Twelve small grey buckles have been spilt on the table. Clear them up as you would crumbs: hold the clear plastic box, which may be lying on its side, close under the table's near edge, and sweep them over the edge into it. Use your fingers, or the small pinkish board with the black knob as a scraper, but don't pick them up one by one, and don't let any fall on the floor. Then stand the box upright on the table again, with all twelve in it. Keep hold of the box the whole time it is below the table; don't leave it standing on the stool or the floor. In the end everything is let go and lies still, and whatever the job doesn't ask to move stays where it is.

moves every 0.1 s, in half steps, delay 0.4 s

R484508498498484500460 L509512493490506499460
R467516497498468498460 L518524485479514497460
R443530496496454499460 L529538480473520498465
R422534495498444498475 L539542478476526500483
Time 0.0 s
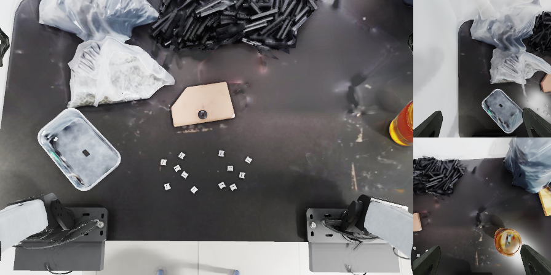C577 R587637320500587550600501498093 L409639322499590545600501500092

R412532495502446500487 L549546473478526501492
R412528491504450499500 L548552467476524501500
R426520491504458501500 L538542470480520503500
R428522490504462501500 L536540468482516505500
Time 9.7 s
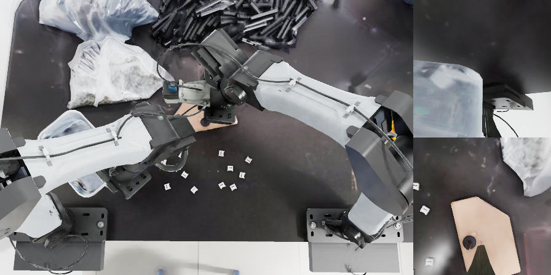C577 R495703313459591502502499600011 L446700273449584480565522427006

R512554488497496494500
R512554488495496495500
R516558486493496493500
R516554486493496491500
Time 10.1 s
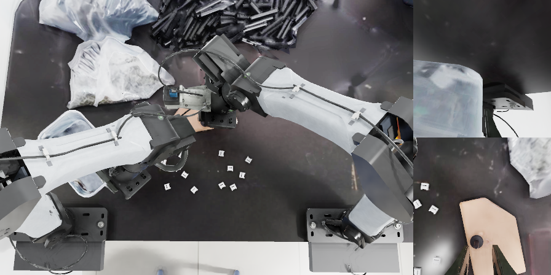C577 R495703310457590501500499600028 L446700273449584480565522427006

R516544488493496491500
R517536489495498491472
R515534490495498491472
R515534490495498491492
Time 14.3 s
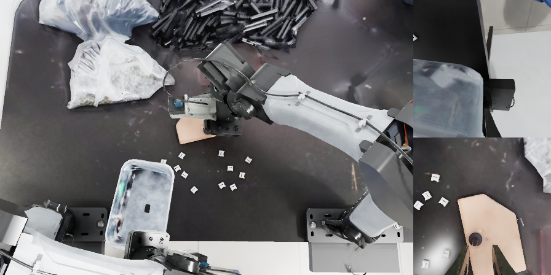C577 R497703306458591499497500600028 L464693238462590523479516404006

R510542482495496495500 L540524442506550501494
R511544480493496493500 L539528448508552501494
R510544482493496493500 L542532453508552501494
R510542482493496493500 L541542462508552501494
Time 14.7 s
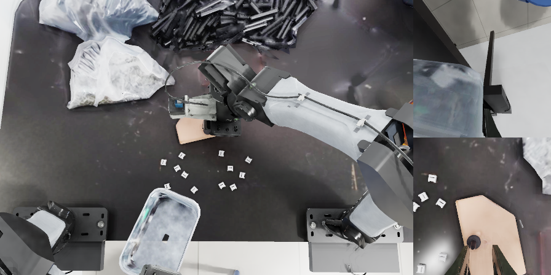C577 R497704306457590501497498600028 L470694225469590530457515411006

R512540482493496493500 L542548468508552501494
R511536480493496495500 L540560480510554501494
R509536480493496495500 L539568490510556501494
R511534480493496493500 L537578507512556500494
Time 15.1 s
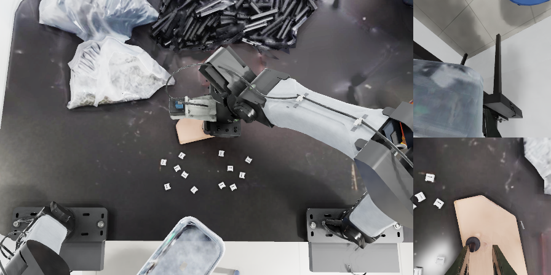C577 R497706306457590501497498600028 L474698216477590538435516425006

R510532482493496495500 L532586524515556504494
R508528485495496495500 L521592545521556507494
R504516489 L518594556522558509494
R499506496 L509566551522542509494
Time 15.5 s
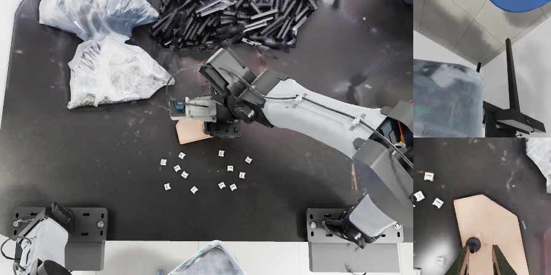C577 R497707306457590500497498600028 L481706210491591541419518444006

R500500498500498500479 L511562559522542509494
R500500500500500500479 L517570564519544505494
R500500500500500500492 L509560563519536507494
L505558578524538511494
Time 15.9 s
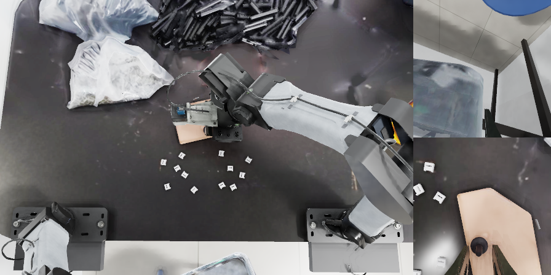C577 R498710304459591498496501600028 L484719213503589545407519468006

L509558575521540507494
L504550570521534507494
L499540573522524511494
L502534566515514508494
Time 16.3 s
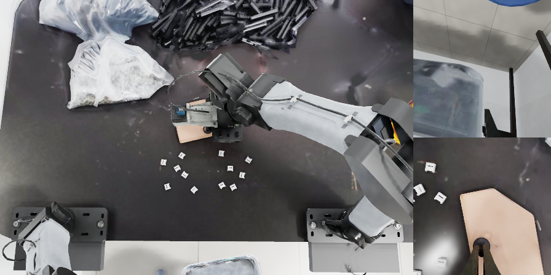C577 R498710304459591497495501600007 L488727218512588545403521485006

L500534567513508508494
L493530560513506508494
L491524550513504508494
L491520546511504506494
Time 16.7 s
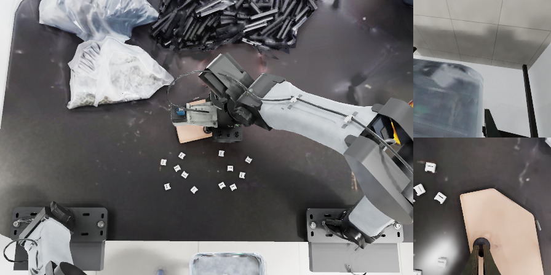C577 R498710304459591497495501600007 L491732225519587546402522498006

L492518546511502504494
L491516546511502506494
L492514544511500504494
L494512541508500503494
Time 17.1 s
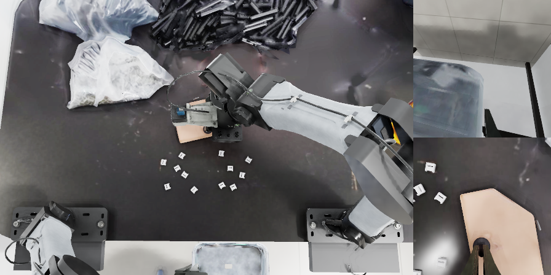C577 R498710304459591497495501600007 L492733229518587547402521500006

L493512537508500503494
L492510531508500503494
L494508525507500503494
L491508524507500503494
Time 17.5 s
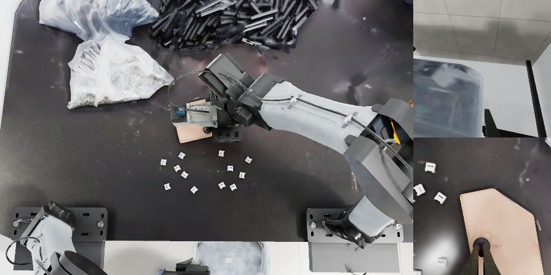C577 R498710304459591497495501600007 L492734233518586548402519501006

L491508522506500501494
L491508522506500501494
L492506517506500501494
L498504512
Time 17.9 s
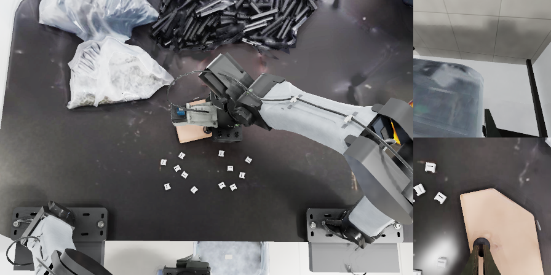C577 R498710304459591497495501600007 L492735234517586548402519501006

L499504506
L497504505
L496504503
L496504501
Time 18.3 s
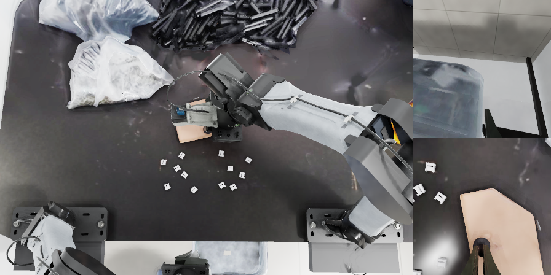C577 R498710304459591497495501600007 L491735236517585550402519502006

L498504500
hold
hold
hold
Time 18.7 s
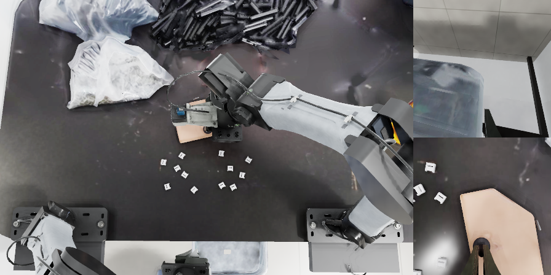C577 R498710304459591497495501600007 L491735237517585550402519502006

hold
hold
R500494500
R502488500
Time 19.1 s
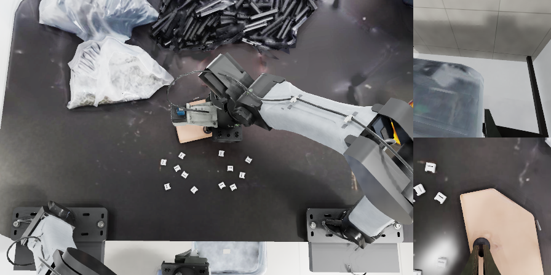C577 R498710304459591497495501600007 L491735237517585551402518502006

R514480500500508500500
R526470498502514500500
R546466495504526499500
R554466496506532501500
R543468506507530503500
R536472513507528505500
R530478514509526505500
R530480510509524505500
R526480512507522505500
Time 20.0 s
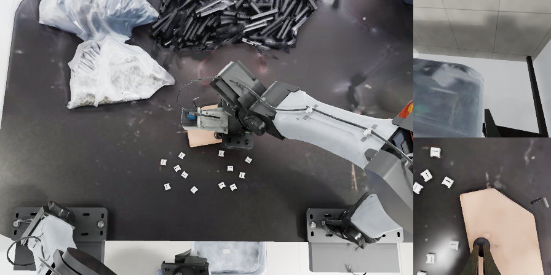C577 R506709300462593501506501600007 L491735237517585551402518502006

R518480514507518505500
R512484514507516505500
R510488513507514505500
R512490512507514505500
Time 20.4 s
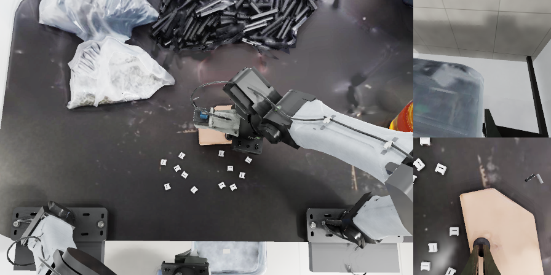C577 R511709299463593506515500599007 L491735237517585551402518502006

R512490512507512505500
R510488515507510505500
R508488515507510503500
R506486515507508503500
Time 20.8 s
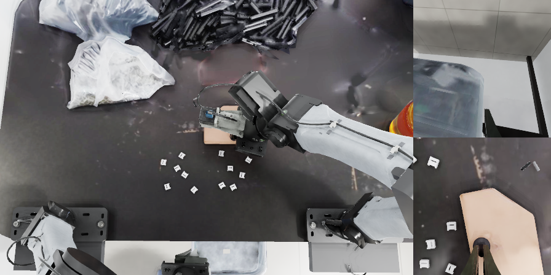C577 R513710299464593508520499598007 L491735237517585551402518502006

R504484514507508503500
R504484514507506503500
R504484514507506503500
R502486512505504503500
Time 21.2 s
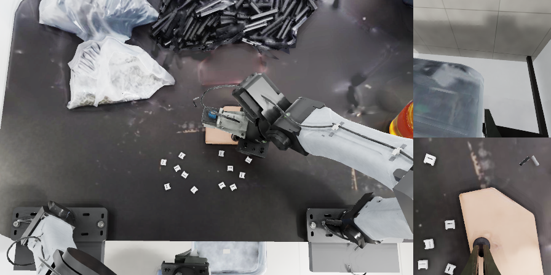C577 R514710299463593509522499597007 L491735237517585551402518502006

R499488508
R497494505
R496496503
R496496501
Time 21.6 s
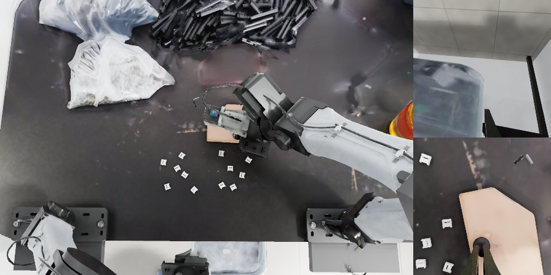C577 R515709301463592512525497597007 L491736237517585551402518502006

R496496501
R496496501
R496496501
R496496501
R496498501
R496498501
R498498500
R498498500
R497506496
R497514492
R500518486
R506524473
R509524462495500495500
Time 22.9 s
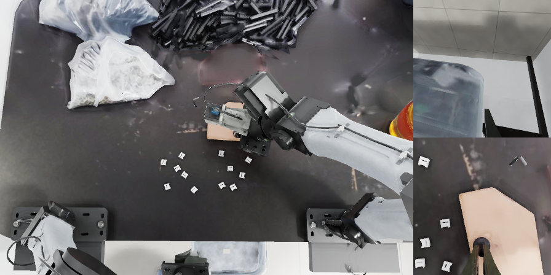C577 R514708301463592513525496597007 L491736237517585551402518502006

R506518457
R505514451
R504512447
R505514437
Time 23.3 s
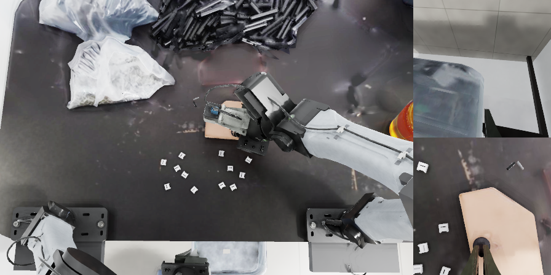C577 R514709300461591514526496597007 L491736237517585551402518502006

R506514432
R508514428499504494500
R508514428499506494500
R510514430499506494500
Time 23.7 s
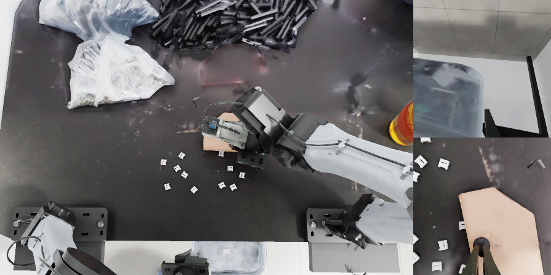C577 R512709292460591513524496597007 L491735237517585551402518502006

R512516432499508494500
R512518432501508494500
R513518433501510492500
R515518435501510492500
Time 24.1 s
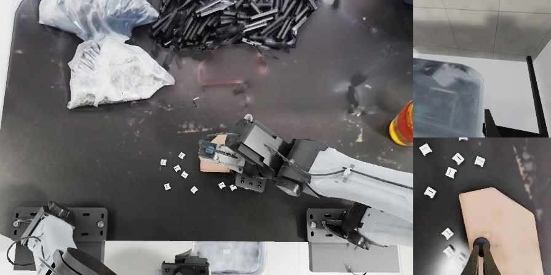C577 R511709280459590512522497598007 L491735237517585551402518502006

R515516437501512492500
R519518437503508492500
R517518439503506492500
R518518443505504491500
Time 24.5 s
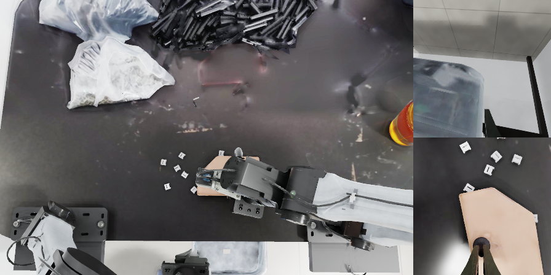C577 R509709267458590511521498598007 L491735237517585551402518502006

R518518443505502491500
R517516449505502493500
R516514457507504493500
R515504467507506493500
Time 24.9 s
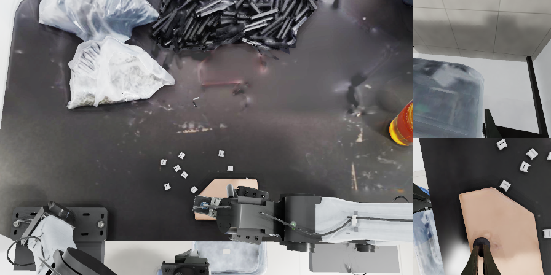C577 R508709255458590509518499598007 L491735237517585550402518502006

R512494472507506493500
R502478486508508497500
R493468497508508501500
R493470523508506501500
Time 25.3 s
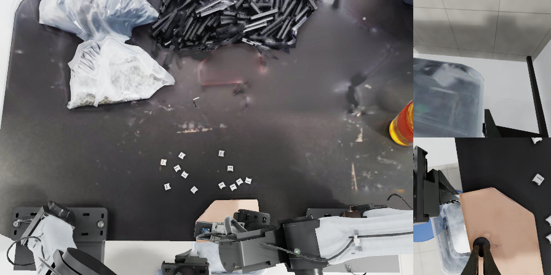C577 R510709244460591507515499599007 L491735237517585550402518502006

R494474543506504501500
R482482559506496501500
R470492561506486499500
R459496563506478499500 L494500501
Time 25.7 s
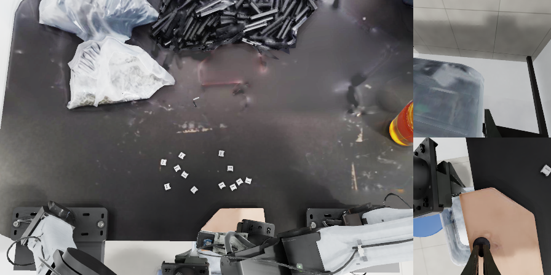C577 R511706242462592508518499598007 L491735237517585550402518502006

R451502564506474497500 L490500499
R459506554505474495500 L488500502
R459506554505474495500 L478500503
R456506559503474495500 L466500505
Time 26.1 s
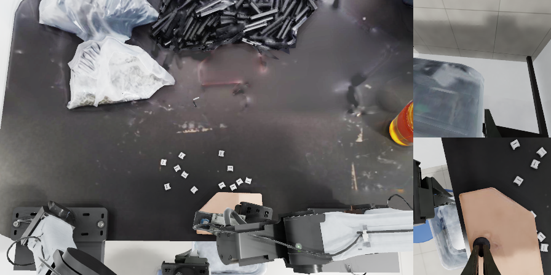C577 R507703253460591510520499598007 L491735237517585550402518502006

R449504566504476497500 L456500504
R464506544504478497500 L466496503
R464506542502478498500 L469492498
R459508550501478496500 L467488499
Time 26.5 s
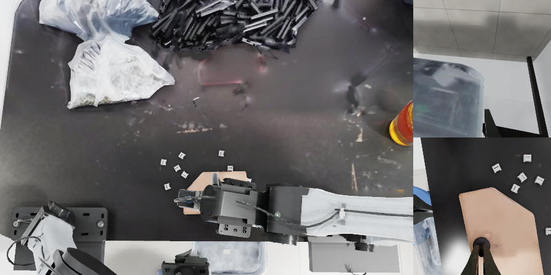C577 R500703264460591508514497599007 L490736237516585551402518502006

R451508566501480496500 L459488498
R466510547501482496500 L467488499
R470512545499482496500 L467488499497496496494
R465512550499480494500 L464488499497496496494
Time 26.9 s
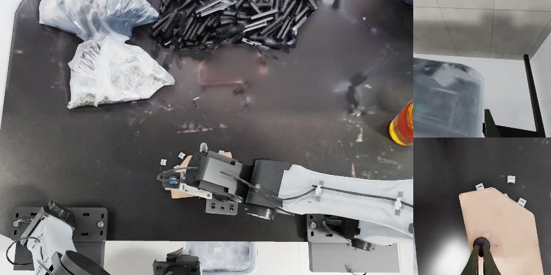C577 R493703273459591506508497600007 L484737238515584552401516503006

R455514563499480496500 L457488498
R468514545499484496500 L466490501
R473514538499482496500 L470490500
R476516532497482494500 L470490502
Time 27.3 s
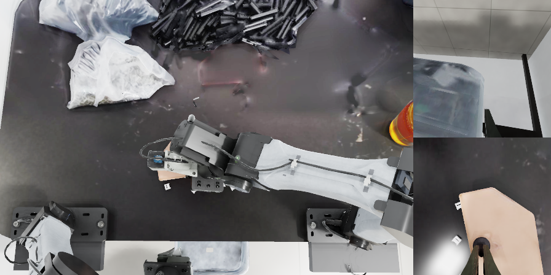C577 R487703283459591504503497600007 L480737238515584552401516503006

R471516539499484496500 L470490502
R477516534499486496500 L472490502
R483516525497488496500 L476490503
R488524516497490496500 L480490503
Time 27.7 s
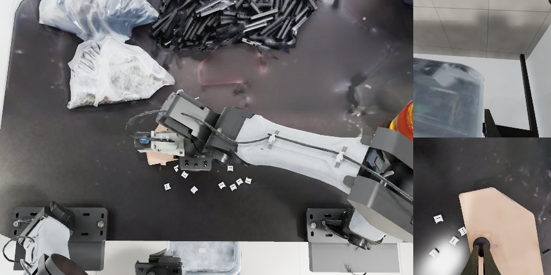C577 R481702291459591503497496600007 L475737237515584552401516502006

R492530511497492494500 L482490503
R495534507497492494500 L484492502
R495532509497494494500 L486492502
R495530509497494496500 L486492502
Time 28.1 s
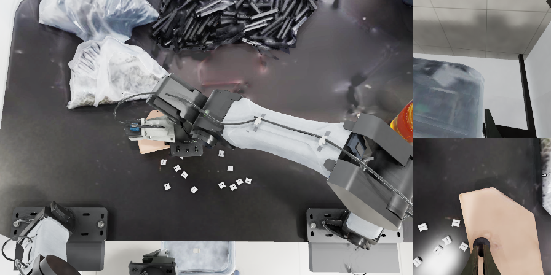C577 R477702297458591502494495600007 L472736237515584552401516502006

R492530511 L486490502
R493528507 L486490502
R495522505 L488490504
R496518503 L490492503
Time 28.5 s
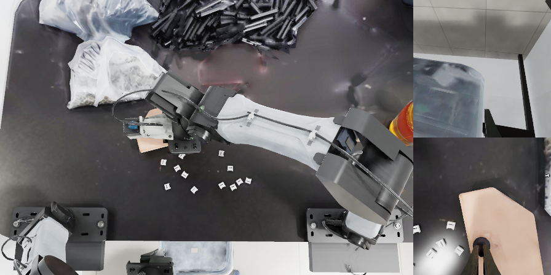C577 R477705298459591501493496600007 L472736237515584552401516502006

R496516503 L488492504
R496518503 L490490503
R498518502 L494492501
R500516500 L496496501
